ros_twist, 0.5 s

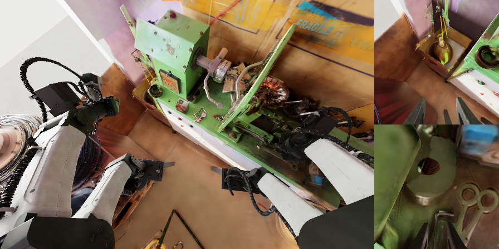R 143 -400 114, 1 -44 -90, -100 4 -3, 24. L 259 351 226, 68 12 -72, 17 -99 0, 40. Camera 57 -2 666, 28 8 -96, 10 -99 -5

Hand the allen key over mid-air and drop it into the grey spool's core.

right_twist: {linear: {x: 0.000, y: 0.000, z: -0.008}, angular: {x: 0.00, y: 0.00, z: 0.00}}
right_gripper: {position: 0.025}
left_twist: {linear: {x: 0.000, y: 0.000, z: 0.000}, angular: {x: 0.00, y: 0.00, z: 0.00}}
left_gripper: {position: 0.040}
